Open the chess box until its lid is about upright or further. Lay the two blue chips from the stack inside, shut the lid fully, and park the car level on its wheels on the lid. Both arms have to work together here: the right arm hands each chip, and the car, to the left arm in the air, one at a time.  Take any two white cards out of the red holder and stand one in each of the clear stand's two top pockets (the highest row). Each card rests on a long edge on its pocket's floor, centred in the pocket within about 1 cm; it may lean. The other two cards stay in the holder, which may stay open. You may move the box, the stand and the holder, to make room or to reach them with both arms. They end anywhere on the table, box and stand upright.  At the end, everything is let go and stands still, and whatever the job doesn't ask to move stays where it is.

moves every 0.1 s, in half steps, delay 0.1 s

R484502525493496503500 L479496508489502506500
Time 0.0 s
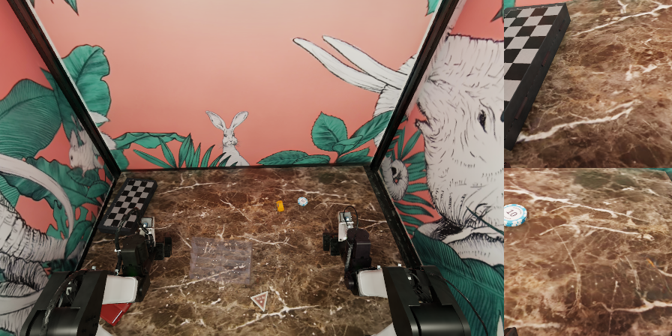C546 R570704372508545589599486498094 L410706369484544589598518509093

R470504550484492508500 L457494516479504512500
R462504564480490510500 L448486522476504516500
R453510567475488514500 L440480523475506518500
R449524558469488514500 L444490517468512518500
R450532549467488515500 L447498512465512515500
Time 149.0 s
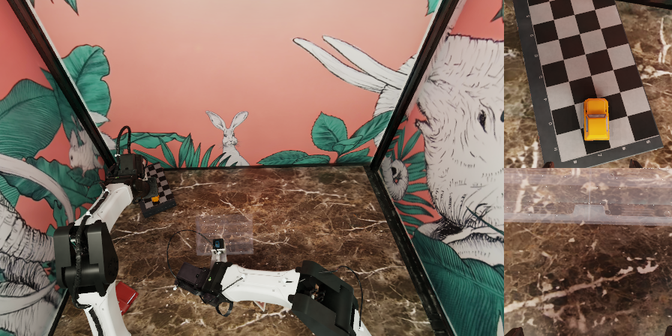C546 R472706336500582558600497505087 L401692406484580558597502524043

L500508500
L500506500
R500504500 L501504502
R500504500 L501504502
L501504502
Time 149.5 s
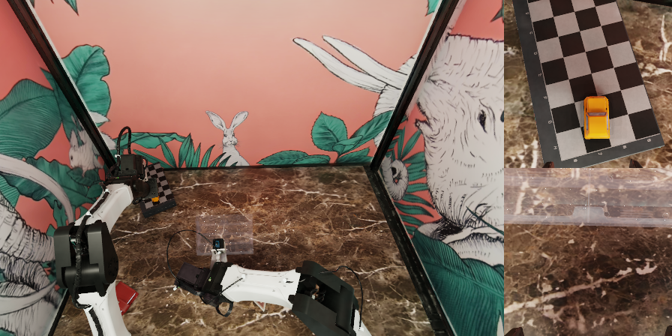C546 R472707336500582558600496505087 L401692405484580557597502524043

hold
hold
hold
hold
R506504500492492497500 L496502472493506505500
R514504497487484494500 L491506442484512508500
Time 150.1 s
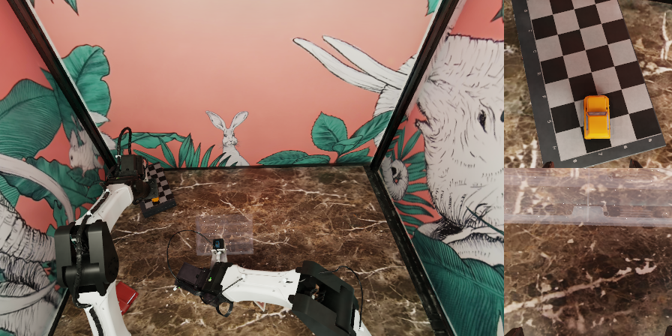C546 R472707336500582558600496505087 L401694405484581557597502524043

R520504497482476492500 L485506416477516513500
R519500495478472493500 L483486404477522513500
R516496498477470496500 L478468403482524513500
R516498496475468497500 L473468401480524514500
R509500495480476499500 L480474424485518510500
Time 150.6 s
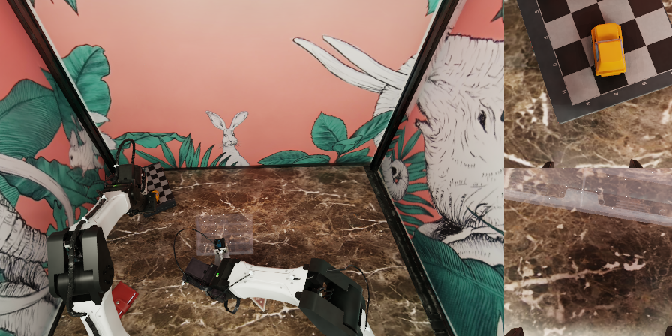C546 R476708335498587550597490521087 L399698389484588545599511513043

R508500493481474501500 L485486422482520509540
R508500493479472501500 L486490413479522508540
R514498491477468502500 L484492397477524507530
R507496495482476505500 L487484420483520506510
R505496492482474505500 L488482419482522505505
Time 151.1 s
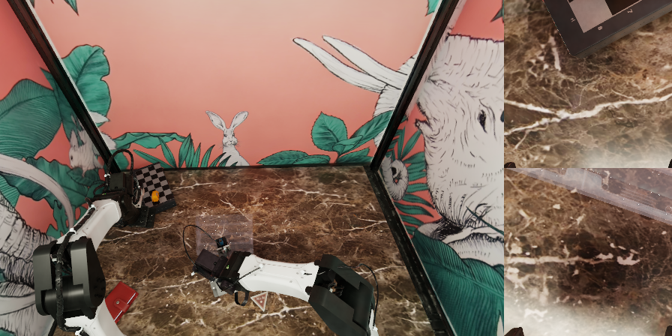C546 R480708334494591541593490535087 L397699374485593534599516500092

R505498490483470506500 L493488415482524503500
R509498490481468507500 L493494396477526502500
R506496493483474506500 L493490415482522503500
R502492495484472508500 L496488416481524501500
R501494491485468510500 L496492412480524499500
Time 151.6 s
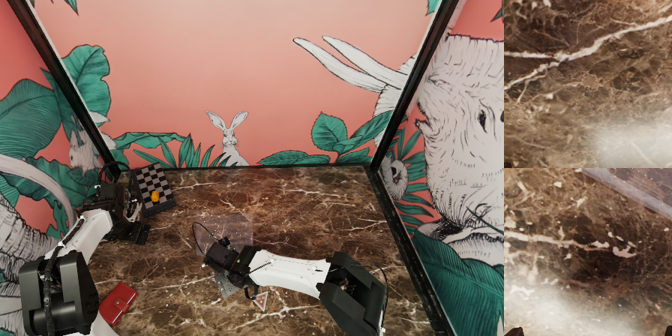C546 R483708333489594532587493549087 L395700361487596526598517487092

R508496488485466510500 L496496394478526498500
R503494492486472509500 L498494411482522498500
R499492492488472513500 L501492414481524496500
R499492492489468515500 L504494409481526494500
R507492489487466516500 L503498394477528491500
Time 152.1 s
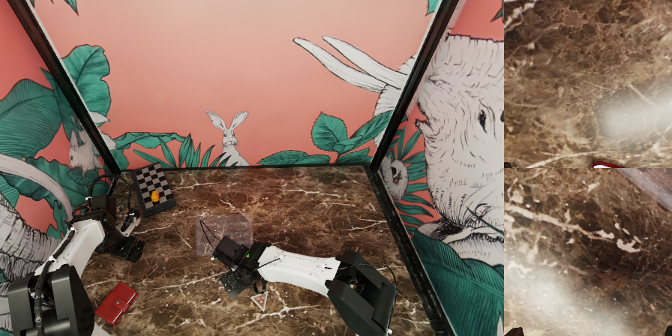C546 R487709332483596524578498563087 L394701347490598516595514473092

R501490491489472515500 L505496411483522494500
R497488493489470517460 L507496412482524492500
R498490490489468517460 L511498406481526490500
R502490489490464519465 L511500393478528487500
R498490490491472516486 L511496410482524487500
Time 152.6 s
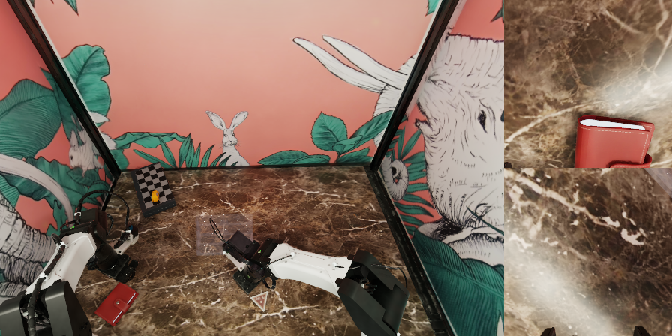C546 R491708331476596517567504574041 L393703331494600506592508461092

R499486487493464522493 L512492442488518490500
R503486484493458526500 L513492467493512492500
R511484483494450530500 L512492476495508493500
R509480484496448536500 L511492479496506495500
R502478482500444539500 L511492479496504495500
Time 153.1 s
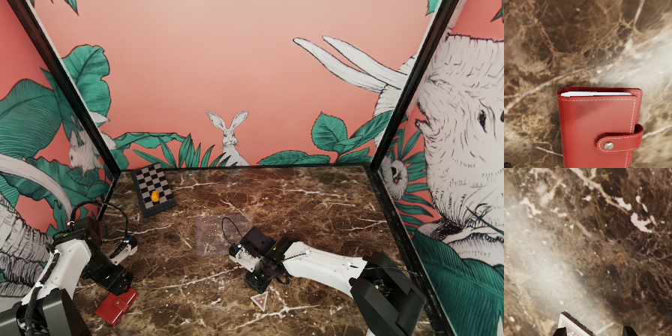C546 R496708329465593508550511586035 L394703326496600502589505455092

R500478478502444540500 L511492479496504495500
R499476479506444543500 L510492481
R499474479508444544500 L506494487
R499472481511446547500 L503498492
R499468481513446546500
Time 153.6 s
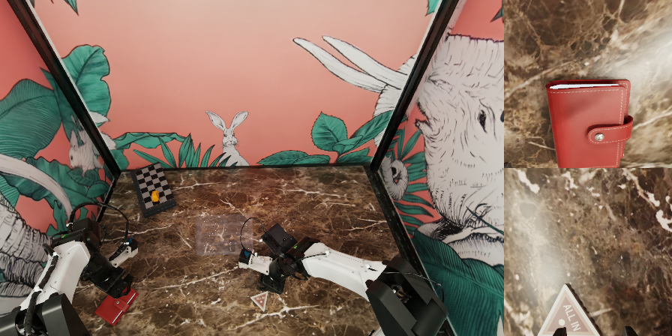C546 R502707326449586499521514597035 L395702324498600501588502453092

R492472484509460540500
R490470485510462539500
R491472482510466537500
R495472482512468536500
R496470484512470536500
